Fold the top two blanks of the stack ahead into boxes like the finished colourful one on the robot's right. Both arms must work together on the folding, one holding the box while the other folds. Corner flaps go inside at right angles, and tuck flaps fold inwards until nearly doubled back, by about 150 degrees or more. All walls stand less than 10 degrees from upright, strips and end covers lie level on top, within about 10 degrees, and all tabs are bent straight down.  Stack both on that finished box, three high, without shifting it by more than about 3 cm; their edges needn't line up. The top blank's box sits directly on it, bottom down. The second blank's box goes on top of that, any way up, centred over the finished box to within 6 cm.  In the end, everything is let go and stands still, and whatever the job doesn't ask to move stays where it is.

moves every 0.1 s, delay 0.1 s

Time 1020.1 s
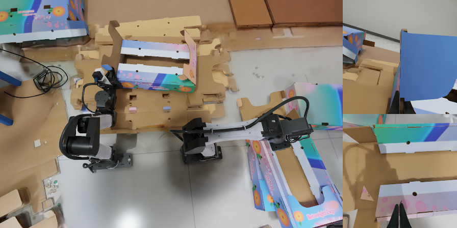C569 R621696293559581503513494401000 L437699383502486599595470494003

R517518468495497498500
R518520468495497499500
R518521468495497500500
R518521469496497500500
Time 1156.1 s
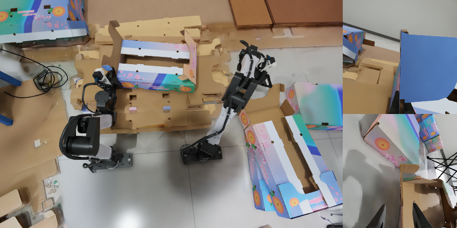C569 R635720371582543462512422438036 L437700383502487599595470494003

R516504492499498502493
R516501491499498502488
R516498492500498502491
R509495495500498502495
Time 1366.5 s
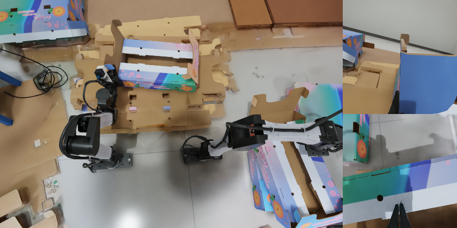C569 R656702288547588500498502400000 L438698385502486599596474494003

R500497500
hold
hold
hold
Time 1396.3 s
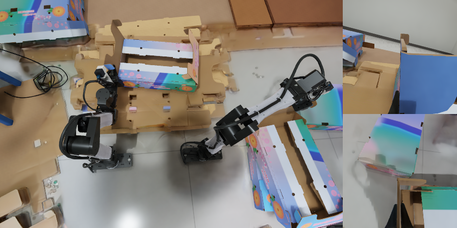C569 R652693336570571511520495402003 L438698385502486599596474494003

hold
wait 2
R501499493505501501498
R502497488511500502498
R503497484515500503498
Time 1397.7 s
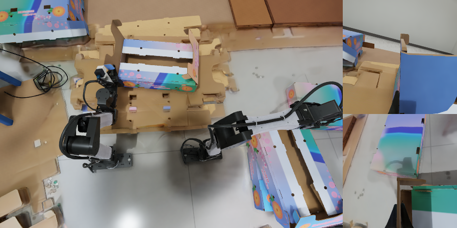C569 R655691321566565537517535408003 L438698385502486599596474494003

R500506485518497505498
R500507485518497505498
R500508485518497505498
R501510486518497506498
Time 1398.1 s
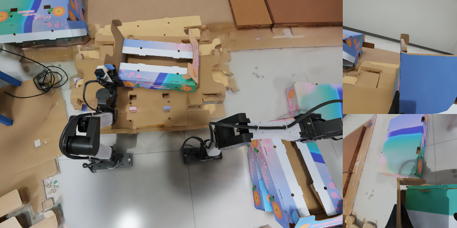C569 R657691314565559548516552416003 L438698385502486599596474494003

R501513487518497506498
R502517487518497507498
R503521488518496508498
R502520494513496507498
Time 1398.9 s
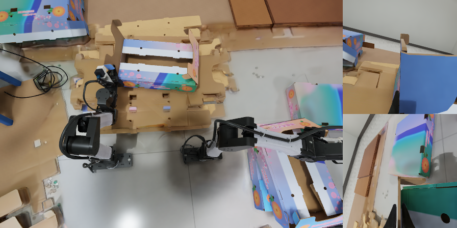C569 R657693306562547563514573433008 L438698385502486599596474494003

R502513501501498503500
R502511501500498503500
R501507500
R501503500
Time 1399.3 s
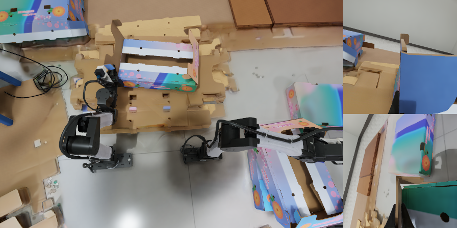C569 R658695307560547565512574434004 L438698385502486599596474494003

R501500500499499499507
R501498500499500499507
R500498500
R500498500
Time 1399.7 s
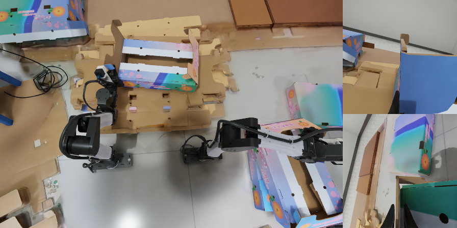C569 R658696307559548565512574434011 L438698385502486599596474494003

R501498499
R501498499
R501498500500500499508
R501498500500500499508
R501498500
R501498499
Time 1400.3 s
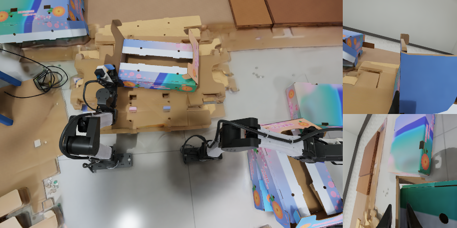C569 R658696307559548565513574434018 L438698385502486599596474494003

R501498500
hold
R500498500500500499507
R500498500500500500507
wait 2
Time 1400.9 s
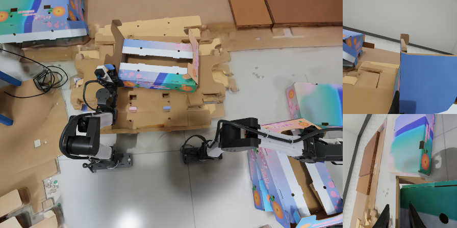C569 R658696307559548565513574434025 L438698385502486599596474494003

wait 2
R495495494
R489491488
R490491490
R489486491500499497500
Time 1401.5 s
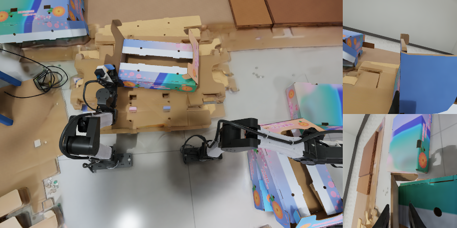C569 R656696304559550564509574434025 L438698385502486599596474494003

R487483494500498496500
R486481492500498495500
R490482496499498495500
R491483498499498495500
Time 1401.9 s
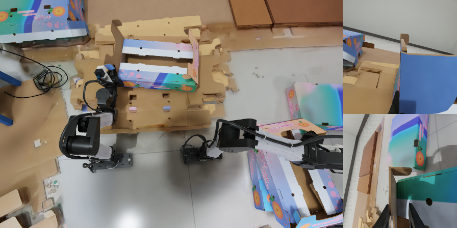C569 R654695300559550564509575434025 L438698385502486599596474494003

R491485498500498496500
R490485497500499497500
R490485497500499497500
R490484498500499496500
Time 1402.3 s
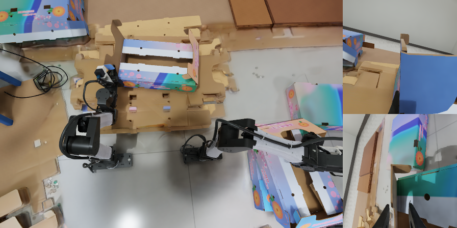C569 R652693299559550564509575434025 L438698385502486599596474494003

R490485497500498496500
R492487499500498496500
R494488501500498496500
R495490503500498497500
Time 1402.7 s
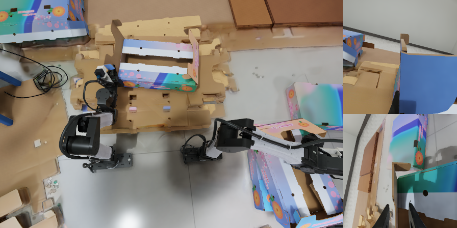C569 R651692297559549564510574434025 L438698385502486599596474494003

R495490503500499497500
R495490503
R495491503
R496493502
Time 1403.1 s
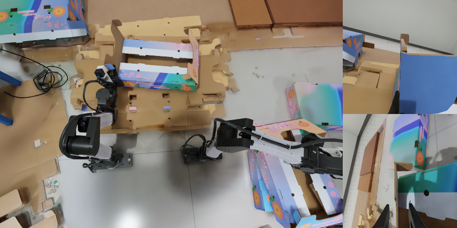C569 R650691297559548564511574434025 L438698385502486599596474494003

R497497502
hold
R499502500
R499502500
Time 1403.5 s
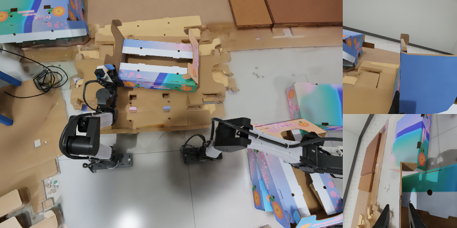C569 R650689298560547565513574434025 L438698385502486599596474494003

R499502500
R499502500
R499502500
R500502500
R500503500
R500503500
R500503500
R497490498494499501489
R495478496488499501489
R496472500481498497489
R498477504476497494495
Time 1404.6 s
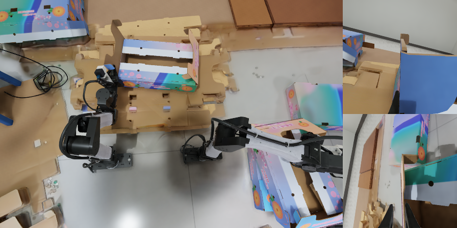C569 R646686298557553563510572431013 L438698385502486599596474494003

R493495513474497497500
R490499517473497497500
R488500518472498497500
R488501517472499497500
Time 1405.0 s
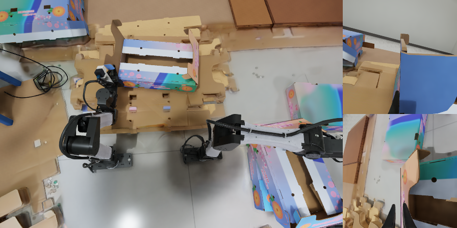C569 R642684304553565554516555418008 L438698385502486599596474494003

R489503515472500497500
R489505513473501498500
R491512508473502498491
R494518504473502499491
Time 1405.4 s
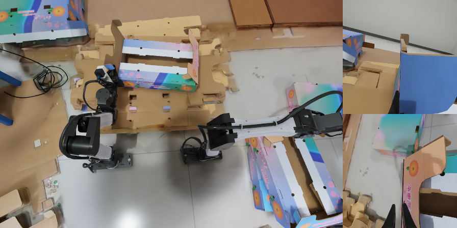C569 R637685313552576539522532408004 L438698385502486599596474494003

R497529497473503500500
R501538492473503500500
R504531486480503499500
R505520483487503498500
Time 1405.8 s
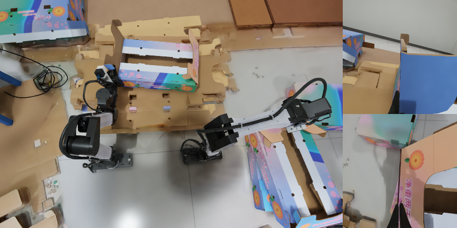C569 R634695316551584522524511403000 L438698385502486599596474494003

R506511483492502498500
R505509485495501498500
R505507487496502498500
R503506489497502498500
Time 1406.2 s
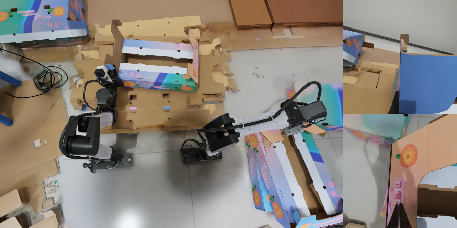C569 R635700312551584516523504403000 L438698385502486599596474494003

R503504491497502499500
R503504491498502499500
R504506491498502499500
R504508491498503499500
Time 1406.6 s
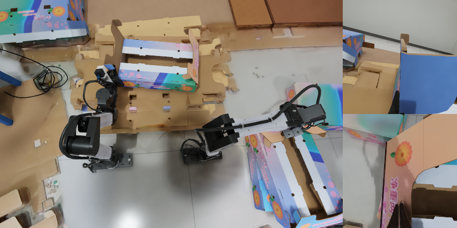C569 R635701310552584515522503403000 L438698385502486599596474494003

R503509491498503499500
R503509491498503499500
R503510492498503500500
R503510492498503500500
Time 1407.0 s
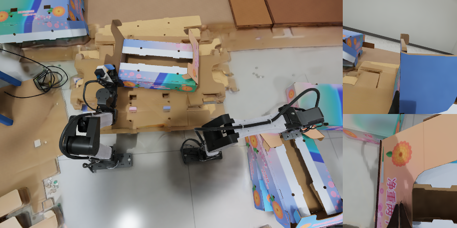C569 R636704309553584514521503402000 L438698385502486599596474494003

R503507494498502500500
R502505495498502500500
R502494497
R502487499
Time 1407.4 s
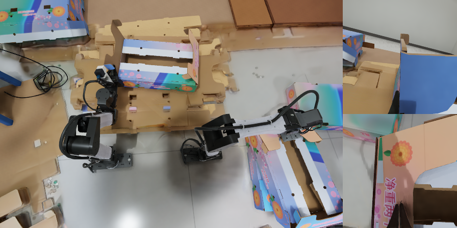C569 R636706308552584513520503402000 L438698385502486599596474494003

R502479501
R505472502498502497500
R507479502498502497500
R507488501498502498500
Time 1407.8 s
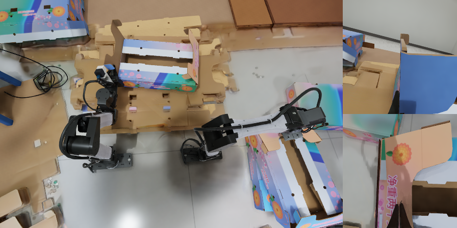C569 R635701308552584513520503402000 L438698385502486599596474494003

R506495500
R506496500
R506496500
R506497500
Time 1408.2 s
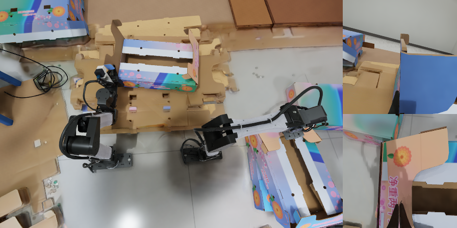C569 R635699308553584513520502402000 L438698385502486599596474494003

R505499500
R503500500
hold
hold
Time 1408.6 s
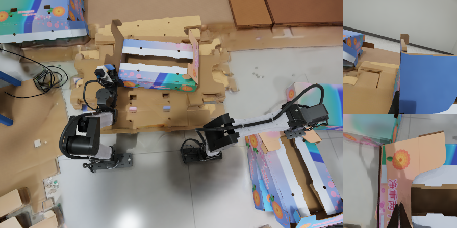C569 R636699308553584511518501402000 L438698385502486599596474494003

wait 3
R500505500
R500510499
R500515498501499500500
R499520497
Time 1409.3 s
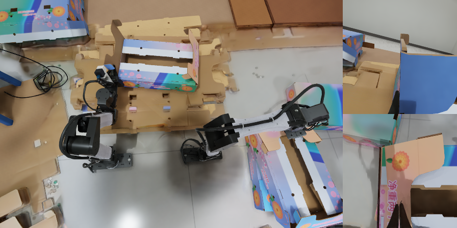C569 R637699308554583511518501402000 L438698385502486599596474494003

R496519497
R496515496
R497512496
R497511495
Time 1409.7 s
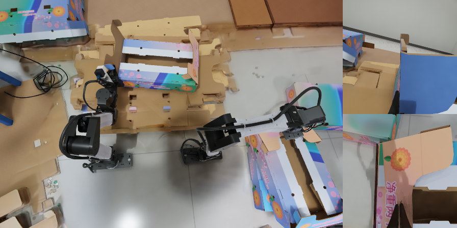C569 R637704308553584510518501402000 L438698385502486599596474494003

R497510496
R496510496
R496509497
R496509496500499500500
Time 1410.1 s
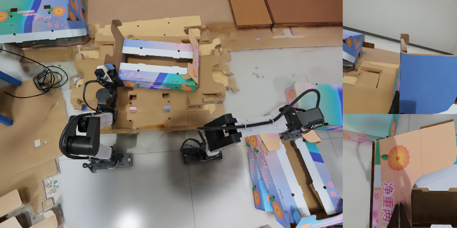C569 R637706307553584510518501402000 L438698385502486599596474494003

R496508494
R496509492
R497509491
R497509491
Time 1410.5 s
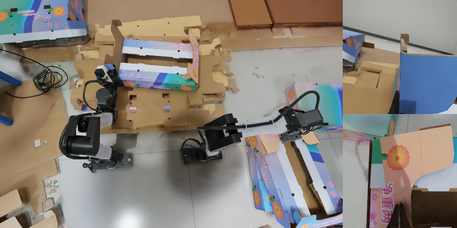C569 R638708306553584510517500402000 L438698385502486599596474494003

R497507493
R496505495
R496496497
R495489497
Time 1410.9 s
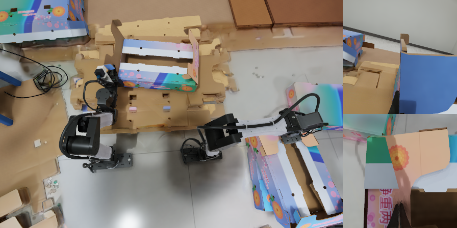C569 R638709305553584509517500402000 L438698385502486599596474494003

R496481497
R500473497501499497500
R505472485499499495514
R509476472496499495507
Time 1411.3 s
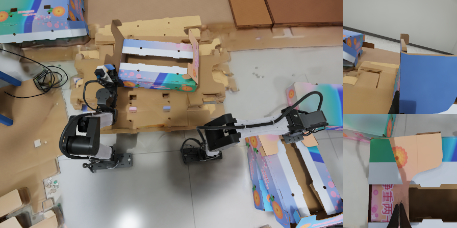C569 R637703304552585509517500401002 L438698385502486599596474494003

R509481468494498495500
R510483467492496495500
R510484466491495496505
R509486468492495497505
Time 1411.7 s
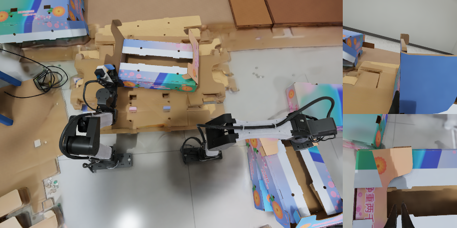C569 R640696293557582503515493401005 L438698385502486599596474494003

R509487466491495496508
R510488464491495496506
R509489466491495496500
R511491465490495495505
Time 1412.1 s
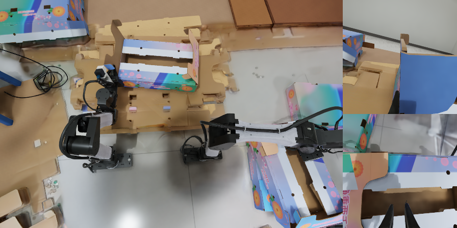C569 R643692281560580496515484403014 L438698385502486599596474494003

R512492463490494494505
R511493465491495495500
R511493464490495495506
R512493463490494494506
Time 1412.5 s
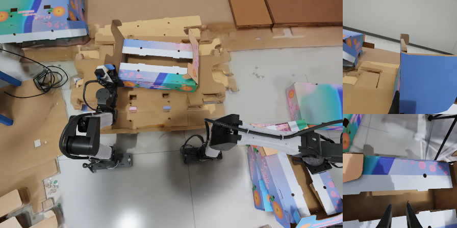C569 R647690269564576489515474405020 L438698385502486599596474494003

R510493465490494494500
R510494464490494495506
R511493463490494495506
R511494465491495495500
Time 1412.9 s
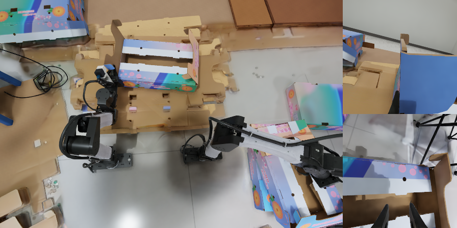C569 R650688256569571483515463408028 L438698385502486599596474494003

R510494464490495495506
R510493466490495495506
R509493467491495495500
R507495478493495497500
